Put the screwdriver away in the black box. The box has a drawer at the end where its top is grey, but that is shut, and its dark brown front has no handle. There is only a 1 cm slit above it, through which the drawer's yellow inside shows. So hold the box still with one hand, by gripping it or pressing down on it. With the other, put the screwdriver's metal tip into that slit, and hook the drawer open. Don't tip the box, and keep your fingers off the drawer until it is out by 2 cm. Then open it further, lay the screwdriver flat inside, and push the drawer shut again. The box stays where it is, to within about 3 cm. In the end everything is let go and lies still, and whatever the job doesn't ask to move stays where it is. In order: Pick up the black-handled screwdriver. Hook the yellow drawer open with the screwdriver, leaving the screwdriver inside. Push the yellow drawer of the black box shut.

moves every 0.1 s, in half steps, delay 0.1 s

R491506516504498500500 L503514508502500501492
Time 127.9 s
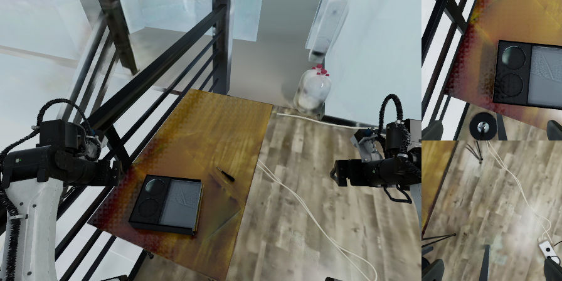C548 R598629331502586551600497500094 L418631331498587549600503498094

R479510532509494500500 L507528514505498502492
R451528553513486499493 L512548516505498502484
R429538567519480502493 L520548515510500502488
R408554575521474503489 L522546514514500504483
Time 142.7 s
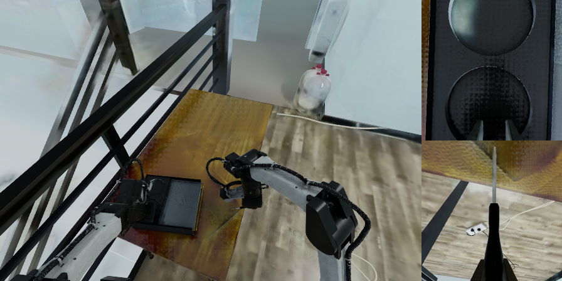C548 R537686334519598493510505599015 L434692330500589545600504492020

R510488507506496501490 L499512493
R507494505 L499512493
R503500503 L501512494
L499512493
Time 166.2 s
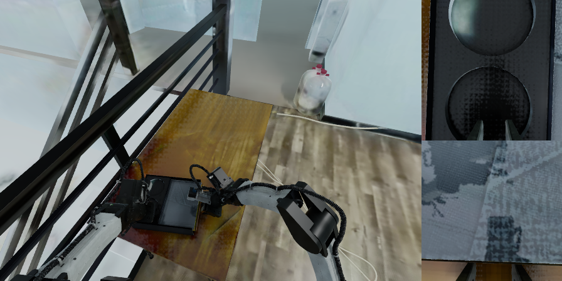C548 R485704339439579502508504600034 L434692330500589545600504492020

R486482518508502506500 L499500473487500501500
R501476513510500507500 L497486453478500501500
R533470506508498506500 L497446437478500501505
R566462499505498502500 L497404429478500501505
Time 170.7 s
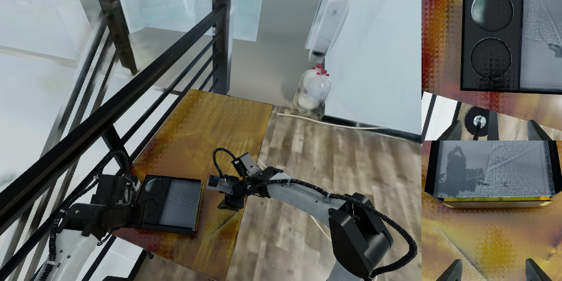C548 R503681339437577506510500600059 L434666316500590543600504492059

done
